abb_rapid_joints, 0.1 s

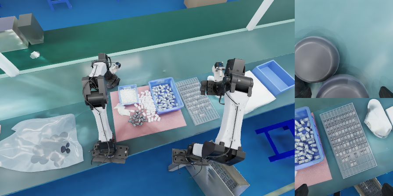R joints -12 76 96 -83 -6 -12, 278 -271 293, 46 1 -89, 2 -100 0, 95. L joints 11 125 97 -49 9 41, 465 296 29, 24 -11 -96, -52 -86 -3, 86. Camera -151 32 940, 48 1 -88, 7 -100 2
T_ROB_R: MoveAbsJ [-12.1,76.5,96.5,-82.9,-5.7,-12.2], vmax, fine, tool0;
T_ROB_R: g_MoveTo 94.6;
T_ROB_L: MoveAbsJ [11.5,125.2,96.9,-49.1,9.1,41.5], vmax, fine, tool0;
T_ROB_L: g_MoveTo 86.1;

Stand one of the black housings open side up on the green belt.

T_ROB_L: MoveAbsJ [11.5,125.2,96.8,-48.9,9.2,41.3], vmax, fine, tool0;
T_ROB_L: g_MoveTo 85.0;
